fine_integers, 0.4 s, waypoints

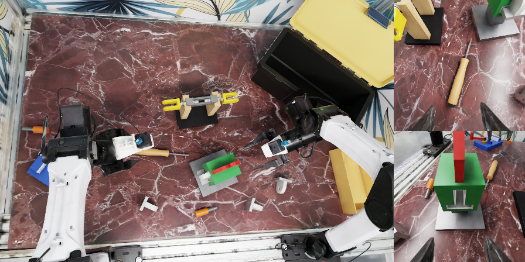R 264 -106 94, -31 82 -48, 94 34 -1, 59. L 284 228 105, 16 -62 -77, -98 -21 -4, 55. Camera 153 197 857, 23 -18 -96, -4 -98 17
26357,-10572,9363,-12369,-17611,-7278,5926,28407,22803,10522,20295,-16691,7712,5494

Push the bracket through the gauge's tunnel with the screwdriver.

26389,-10540,9414,-12367,-17544,-7258,5984,30340,23138,5247,19003,-17185,7128,5464
